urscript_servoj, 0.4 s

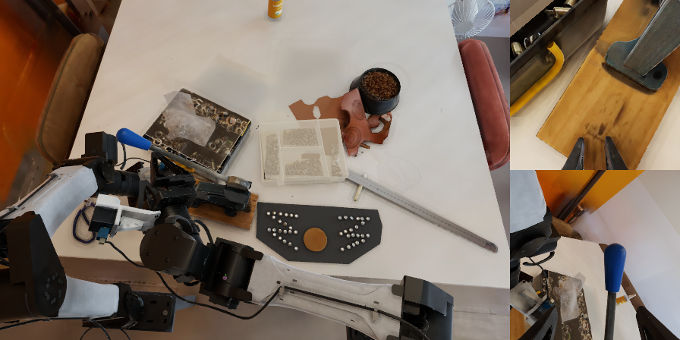R joints 77 112 91 12 45 -47, 240 211 297, 84 53 -12, 40 -46 79, 74. L joints 10 94 49 -38 32 78, 295 273 32, 20 -50 -84, -94 -35 -2, 21. Camera 58 25 779, 38 1 -93, 5 -100 1
servoj([1.3479, 1.9560, 1.5834, 0.2114, 0.7768, -0.8130]) # right
rq_move(55) # right
servoj([0.1828, 1.6431, 0.8591, -0.6564, 0.5564, 1.3630]) # left
rq_move(199) # left

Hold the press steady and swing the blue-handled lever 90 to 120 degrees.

servoj([1.3368, 2.0101, 1.6717, 0.2380, 0.8062, -0.8371]) # right
rq_move(54) # right
servoj([0.1766, 1.6455, 0.8476, -0.6515, 0.5801, 1.3544]) # left
rq_move(202) # left
